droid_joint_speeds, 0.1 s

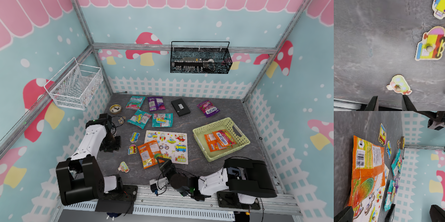R joints 86 104 32 49 39 -76, 130 94 94, 67 68 -30, 21 22 95, 92. L joints 15 74 52 -68 0 0, 190 355 101, 0 -1 -100, 26 -97 0, 28. Camera -117 55 833, 64 3 -77, 6 -100 1

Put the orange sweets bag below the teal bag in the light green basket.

[-0.12, 0.46, 0.04, 0.44, -0.08, -0.05, 0.00, 0.00, 0.00, 0.00, 0.00, 0.00, 0.00, 0.70]
